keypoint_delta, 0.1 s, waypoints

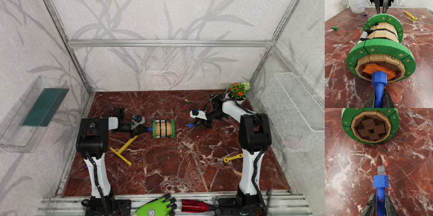R 196 823 541, -71 71 -3, -3 1 100, 12. L -87 827 510, 92 37 12, 13 1 -99, 12. Camera 885, 0 78 63, 100 -1 0

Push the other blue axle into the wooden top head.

R477503510498499516499499492 L502506518502493514506488490
